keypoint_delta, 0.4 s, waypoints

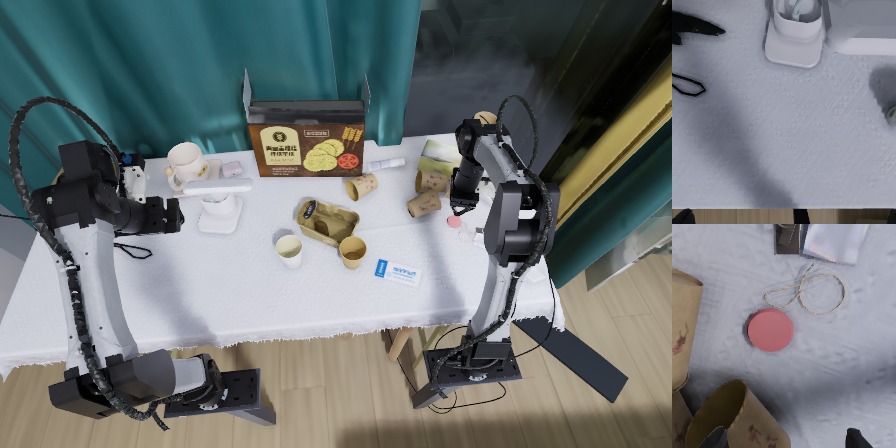R 311 803 567, 4 100 0, -20 1 -98, 57. L -368 593 387, -3 88 46, 100 -1 10, 93. Camera 914, -2 84 53, 100 2 0

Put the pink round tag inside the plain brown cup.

R523528517504501492476501511 L500500500
